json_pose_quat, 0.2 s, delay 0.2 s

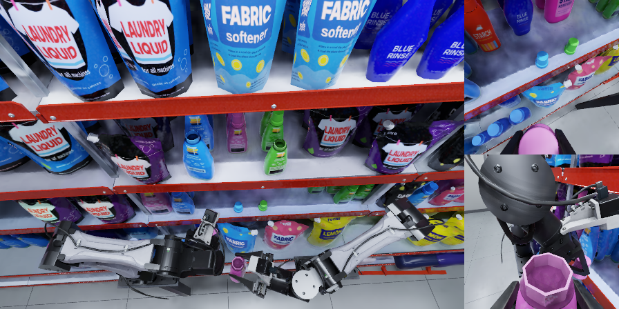R -20 1 242, 34 94 -8, 94 -34 0, 50. L 88 73 166, 61 -35 -71, -46 -89 5, 31. Camera -136 -3 969, 54 1 -84, -3 -100 -3
{"right": {"position": [-0.020, 0.001, 0.242], "rotation": [0.387, -0.602, -0.423, -0.555], "gripper": 0.050}, "left": {"position": [0.088, 0.073, 0.166], "rotation": [0.112, 0.901, -0.208, 0.364], "gripper": 0.031}}

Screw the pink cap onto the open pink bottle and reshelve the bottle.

{"right": {"gripper": 0.008}, "left": {"position": [0.055, 0.078, 0.231], "rotation": [0.129, 0.879, -0.261, 0.378], "gripper": 0.000}}
